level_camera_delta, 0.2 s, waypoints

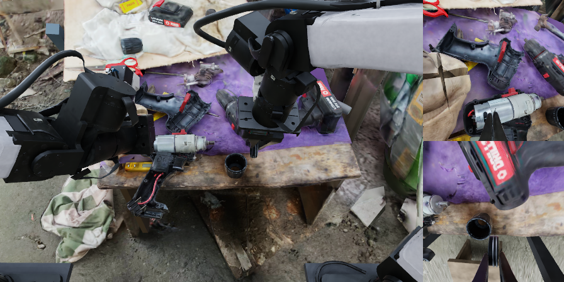R 82 446 333, -10 99 10, 99 10 -2, 11. L -125 449 368, 30 65 70, 95 -25 -17, 0. Camera 542, 0 80 60, 100 0 0

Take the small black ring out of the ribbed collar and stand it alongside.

R525520495498498498489 L500500500500499500500
